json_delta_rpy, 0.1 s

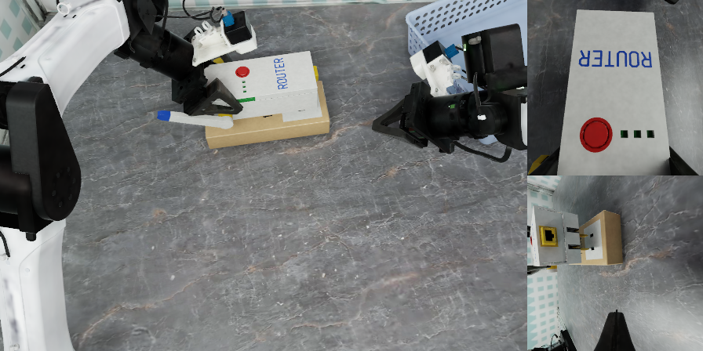R 420 -90 82, 29 74 -61, 5 -64 -76, 0. L 474 139 104, 9 -63 -77, -98 -17 3, 73. Camera -1 5 713, 47 11 -88, 6 -99 -9

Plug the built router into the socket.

{"left": {"position": {"x": -0.7, "y": -0.4, "z": -0.8}, "grip": 0.35}}
